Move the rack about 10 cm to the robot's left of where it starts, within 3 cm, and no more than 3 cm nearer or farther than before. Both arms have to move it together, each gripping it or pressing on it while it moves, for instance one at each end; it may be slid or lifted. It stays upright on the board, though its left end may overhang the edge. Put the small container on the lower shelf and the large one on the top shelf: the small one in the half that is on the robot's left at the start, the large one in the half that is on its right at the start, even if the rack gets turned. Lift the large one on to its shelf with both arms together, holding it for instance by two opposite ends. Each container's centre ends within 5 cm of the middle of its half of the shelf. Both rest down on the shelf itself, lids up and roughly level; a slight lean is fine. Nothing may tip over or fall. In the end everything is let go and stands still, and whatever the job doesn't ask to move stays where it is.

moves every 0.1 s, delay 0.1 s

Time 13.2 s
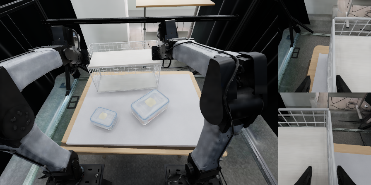C550 R527591400492560580600501509034 L428590392491560580599501511035

R503493478501500499510 L506492477500503500510
R503491467501500499521 L505490465500502500521
R503492464500497500506 L510496457499501500507
R505496465500495501495 L514502456498500499495
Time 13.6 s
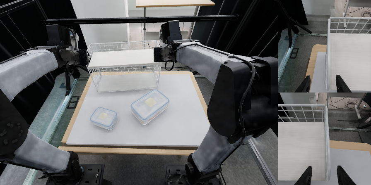C550 R529588390492559580600501509042 L429585383493557582600500509042

R503502478499495500500 L513509468497500499500
R502514484498491501493 L517517472496499497494
R503520489498488502493 L519523473497497496495
R504523489497486503500 L522526472497497496500
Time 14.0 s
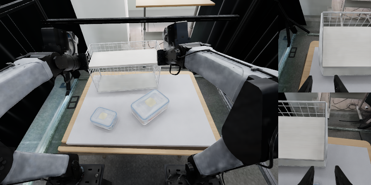C550 R531590382487560579599502515032 L436587373496558581600498507034

R503518491499483504494 L524522473499496495494
R500513493502481505494 L523517476501494495494
R499514492502480505500 L523518476502493494500
R498516491502479505493 L523519476502493494494
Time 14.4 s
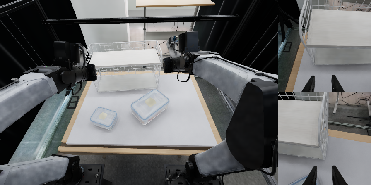C550 R536597378475563574596507526027 L447593363499560580600494506029

R497515492502478505493 L522519476502492494494
R497516491502477505500 L521518477502492494500
R497517491501477506494 L521518477502492494495
R497522490500477506494 L520519476502491494495
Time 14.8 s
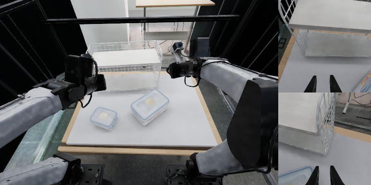C550 R539600375460560569590511542018 L457599354502559581599488507021

R496527489498477506500 L520519477502491494500
R497533486497477506494 L520519476502491494494
R497535484496477506494 L519519476502490494494
R497533483495477507500 L518519477502490494500
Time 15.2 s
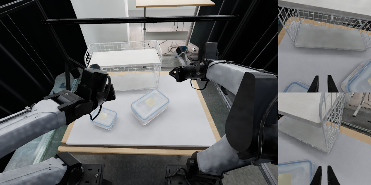C550 R541605373446558561581514557008 L467604345504559581598483507013

R498532482495477507500 L518520477502490494500
R498529482496477508500 L517520476502490494500
R499523484498478508500 L517521477502490495500
R498521484498478508492 L517524477502489496493
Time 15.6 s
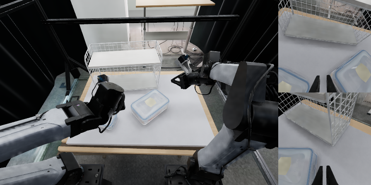C550 R544614368434558548569520570008 L477609336508557582597475508013

R498520484497479508492 L516525476502489496493
R498520483497480508500 L515525476502489496500
R495515484497485508500 L504517486502490498500
R494511485496488508500 L500516489502490499496
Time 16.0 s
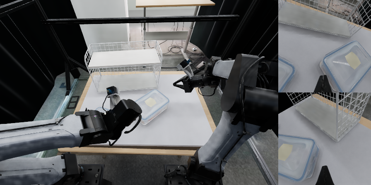C550 R547619366426556537556521580000 L487615328509557582595469510003

R493507488496491508500 L499514490502491500500
R494506492496493507500 L503516487502493501500
R495508493496495507500 L503514488502494502500
R495508493495496507500 L500510491502493502500
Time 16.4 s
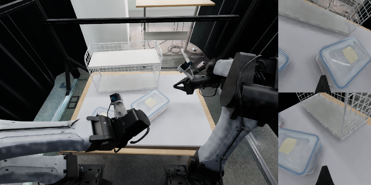C550 R546620364423555532550520584000 L491618324508556582593466514000

R495507494495496507500 L498507494502494502500
R495506496495497507500 L497504496503494502500
R495506496495498507500 L497504497503495503500
R495505496495499507500 L498505497503495504500
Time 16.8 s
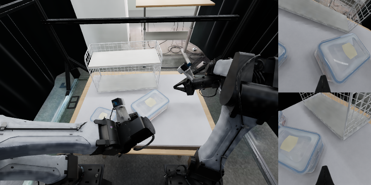C550 R546620363422555530548520586000 L492620322508556583592463516000

R495505497494499507500 L498505497503496504500
R496505497495500506500 L498505497503496504500
R497502498497500504500 L495503498503497504500
R498499498 L494502500502497505500
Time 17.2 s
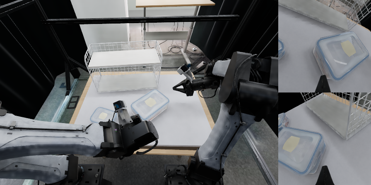C550 R545622363419552528546526585000 L494621320508556583591462517000

L493501501502497505500
L492501502502497506500
L492502502503497506500
L492502502503498506500
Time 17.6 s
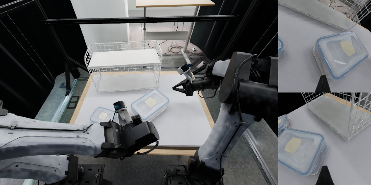C550 R545621362419551527546527585000 L494621320507555583591462518000

L493502501502498505500
L495501500501499504500
L497501500
hold
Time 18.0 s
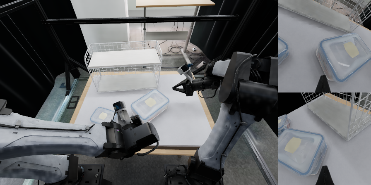C550 R545621362419551527546527585000 L492621321503554584592466519000

hold
hold
hold
R497506501 L500505503
R493510503 L498510506
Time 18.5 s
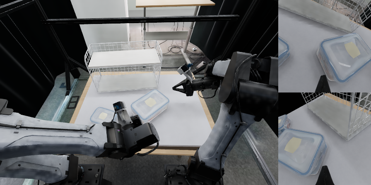C550 R545621362419551528546527585000 L492621321503554584592466519000

R485519506 L496520512
R480526509 L491530517
R475529510 L492535518
R476530512 L497533517499503499500
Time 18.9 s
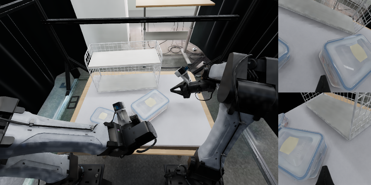C550 R540628363418551527545527585000 L489628325499554584593468521000

R483523510 L507523514500504497500
R488517506 L511515511500504496500
R490510502 L515507510500504495500
R489506499 L514505509499503496500
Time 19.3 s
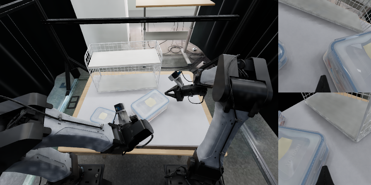C550 R536634363418551527546528584000 L490634329500553585593468520000

R487502496499500499500 L517501509499503495500
R486499494499499500500 L521497509499503493500
R490495497 L518495507500503493500
R490494495499499500500 L516495505500504493500
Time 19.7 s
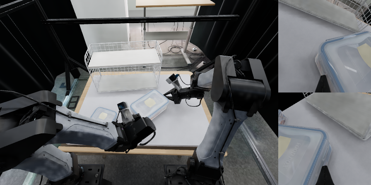C550 R533636361418551526546530584000 L493634331502553585592466519000

R488494493498498501500 L518493505500504491500
R486495491497498502500 L521492506500504490500
R485495489496497502500 L523490506500505488500
R484495487495497503500 L526489507501505487500
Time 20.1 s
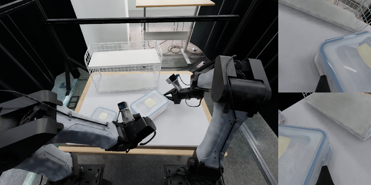C550 R533636361418551527546530584000 L493634331502553585592466519000

R482495485494496503500 L528487507501505486500
R480495483493496504500 L531486508501506484500
R480495483493496504500 L532485508501506484500
R480495483493496504500 L532485508501506484500
R480496483493496504500 L531485507501506484500
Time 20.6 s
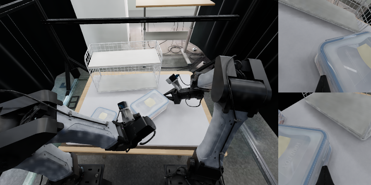C550 R533636361418551527546530584000 L493634331502553585592466519000

R480495483492496504500 L531485507501506484500
R480495483492496504500 L531485507501506484500
R480495483493496504500 L531485507501506484500
R480495483493496504500 L531485507502506484500
R480495483493496504500 L532485507502506484500
R480495483492496504500 L531485507502506484500
R479488483493496505500 L531478507502505484500
R479481484493495506500 L531472508502505484500
R479470485493495506500 L529461507502505484500
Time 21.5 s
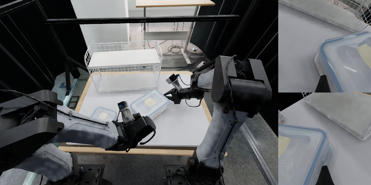C550 R534636361419551528547529583000 L493634331502554584592467519000

R479459486493495506500 L528451507503505484500
R479450487494495506500 L527442507503505483500
R479446487495495506500 L525441506503504485500
R478449484494495506500 L522445505502504487500
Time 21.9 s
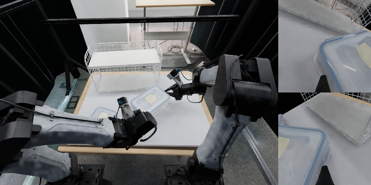C550 R534626363419551529547527584000 L495624332504553585591463518000

R477453481492495507500 L520450503501504488500
R477462480491495507500 L518459503501504489500
R477469480491495507500 L518465503501504488500
R477477480492495507500 L518474504501504488500
